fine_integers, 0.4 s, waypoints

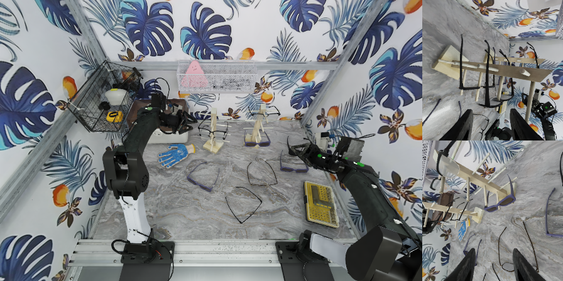R 349 -311 221, 72 46 -51, -8 -69 -72, 47. L 494 145 235, 31 -80 -51, 8 -51 86, 47. Camera -53 61 794, 62 0 -78, 0 -100 0
34862,-31132,22083,-22020,4889,-9031,4652,49370,14534,23491,20996,2728,2823,4650

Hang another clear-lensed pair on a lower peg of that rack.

31905,-30024,13558,-21676,3383,-5406,2976,49486,14512,23281,21022,2765,2789,4677
